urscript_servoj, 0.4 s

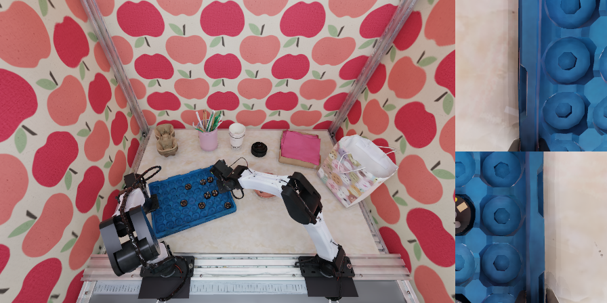R joints 53 129 99 -38 14 31, 345 81 27, 41 13 -90, 32 -95 1, 13. L joints 28 79 39 -37 2 7, 225 420 29, 22 8 -97, 34 -94 0, 13. Camera -128 80 875, 63 0 -78, 0 -100 0
servoj([0.9275, 2.2523, 1.7240, -0.6669, 0.2511, 0.5442]) # right
rq_move(220) # right
servoj([0.4915, 1.3849, 0.6822, -0.6388, 0.0414, 0.1263]) # left
rq_move(220) # left

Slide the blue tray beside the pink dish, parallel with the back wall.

servoj([0.9376, 2.1481, 1.5450, -0.6256, 0.2821, 0.6417]) # right
rq_move(241) # right
servoj([0.4129, 1.3886, 0.6865, -0.6391, 0.0409, 0.1313]) # left
rq_move(236) # left
